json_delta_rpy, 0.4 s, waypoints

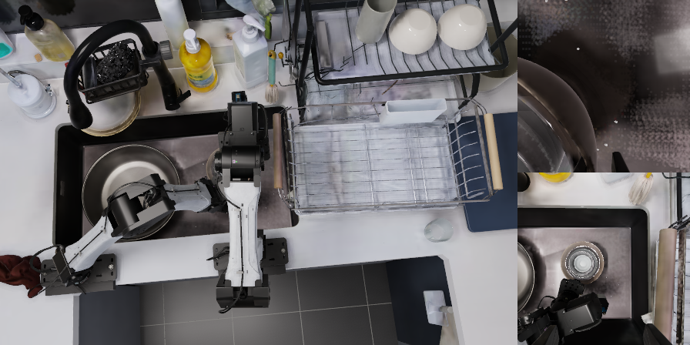R 234 -245 459, 46 -1 -89, -1 -100 0, 61. L 215 -162 54, 34 -8 -94, -89 29 -35, 17. Camera -105 -261 1447, 26 -1 -97, -9 -100 -2

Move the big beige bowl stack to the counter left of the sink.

{"right": {"position": {"x": -0.1, "y": -0.1, "z": -0.2}, "rotation": {"roll": 0.0, "pitch": 0.0, "yaw": -0.1}, "grip": 0.63}, "left": {"position": {"x": 0.2, "y": -0.1, "z": -0.2}, "grip": 0.00}}
